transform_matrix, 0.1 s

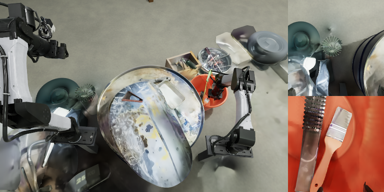R 441 -471 143, 0 -6 -100, -15 -99 6, 43. L 272 451 733, 48 2 -88, 2 -100 -2, 92. Camera -195 42 1253, 49 2 -87, 7 -100 2
right matrix: 0.988 -0.155 0.002 0.441 -0.154 -0.986 -0.058 -0.471 0.011 0.057 -0.998 0.143; gripper: 0.043
left matrix: 0.879 0.019 0.476 0.272 0.009 -1.000 0.024 0.451 0.476 -0.017 -0.879 0.733; gripper: 0.092

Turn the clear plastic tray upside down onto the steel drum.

right matrix: 0.987 -0.163 0.008 0.443 -0.162 -0.986 -0.049 -0.472 0.016 0.047 -0.999 0.147; gripper: 0.044
left matrix: 0.879 0.019 0.477 0.272 0.008 -1.000 0.024 0.451 0.477 -0.017 -0.879 0.733
